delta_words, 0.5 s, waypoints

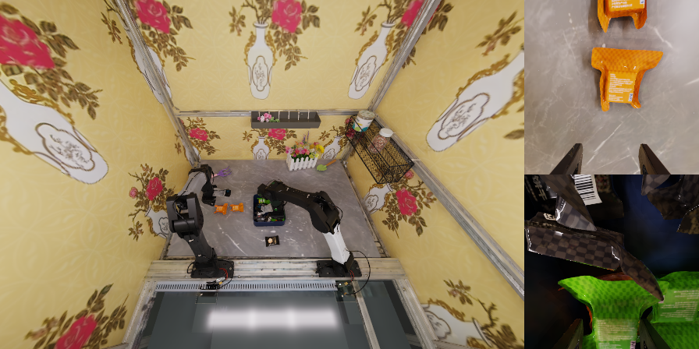R 89 836 389, 19 98 -7, 12 5 99, 44. L -296 790 462, -1 100 -1, 5 -1 -100, 49. Camera 882, -1 77 64, 100 1 0

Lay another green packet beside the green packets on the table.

R right 3 down 7 away 2 tipaway 1 tipright 1 close 5 L right 0 open 1
